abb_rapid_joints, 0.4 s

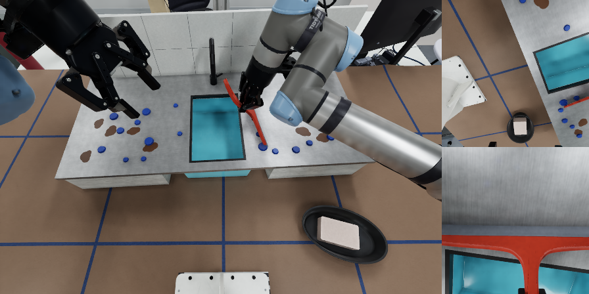R joints 48 -41 80 -80 132 -221, 578 -71 198, -6 29 -96, -98 -19 0, 19. L joints -57 -128 -121 -77 -154 225, 395 126 438, -19 -49 -85, 93 -36 0, 66. Camera 154 -2 700, 49 0 -87, -2 -100 -1
T_ROB_R: MoveAbsJ [48.0,-40.5,79.8,-80.0,132.0,-220.5], vmax, fine, tool0;
T_ROB_R: g_MoveTo 19.2;
T_ROB_L: MoveAbsJ [-56.7,-128.1,-121.5,-77.4,-153.5,224.5], vmax, fine, tool0;
T_ROB_L: g_MoveTo 65.8;

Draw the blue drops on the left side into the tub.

T_ROB_R: MoveAbsJ [45.8,-38.2,78.8,-79.7,129.8,-216.5], vmax, fine, tool0;
T_ROB_R: g_MoveTo 0.0;
T_ROB_L: g_MoveTo 66.1;
